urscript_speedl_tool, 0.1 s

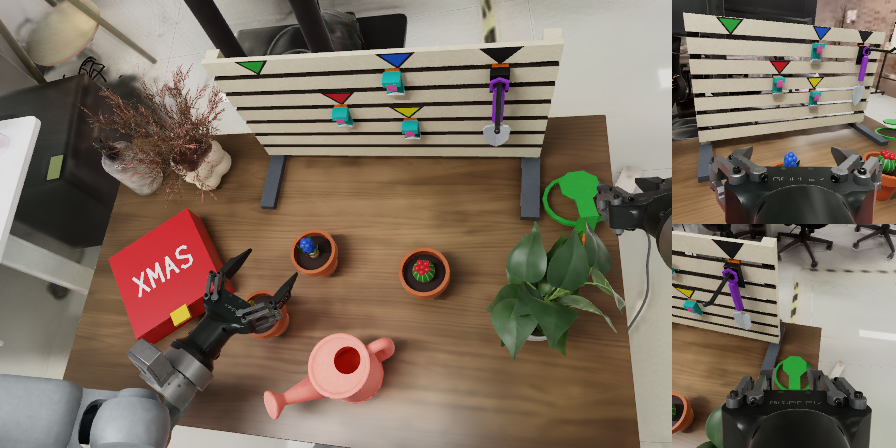R 190 591 273, -4 76 65, 100 0 6, 39. L -285 690 252, 50 28 82, 86 -6 -51, 94. Camera 857, -23 89 39, 97 26 0

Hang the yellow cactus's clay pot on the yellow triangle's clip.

speedl(in_tool([0.000, 0.000, 0.000, 0.00, 0.00, 0.00]), a=5) # right
rq_move(154) # right
speedl(in_tool([-0.050, -0.033, -0.128, -0.12, -0.09, 0.03]), a=5) # left
rq_move(6) # left
